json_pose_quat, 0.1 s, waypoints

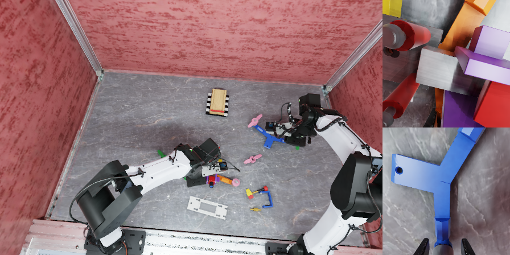R 422 -317 51, 19 0 -98, 97 -16 19, 32. L 239 41 25, 6 -15 -99, -97 -23 -2, 17. Camera 25 54 827, 47 3 -88, 8 -100 1
{"right": {"position": [0.422, -0.317, 0.051], "rotation": [0.063, 0.759, 0.644, 0.073], "gripper": 0.032}, "left": {"position": [0.239, 0.041, 0.025], "rotation": [0.039, 0.782, -0.618, 0.070], "gripper": 0.017}}

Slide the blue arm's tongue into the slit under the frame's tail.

{"right": {"position": [0.422, -0.310, 0.037], "rotation": [0.083, 0.762, 0.640, 0.047], "gripper": 0.033}, "left": {"rotation": [0.040, 0.779, -0.622, 0.067], "gripper": 0.001}}
